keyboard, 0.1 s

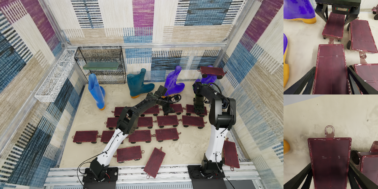R 418 838 525, 23 97 -4, -18 0 -98, 75. L 225 823 539, 76 65 2, 4 -1 -100, 75. Camera 879, -1 78 63, 100 2 0

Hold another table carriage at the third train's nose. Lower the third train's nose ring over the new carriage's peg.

R> x8 L> x4
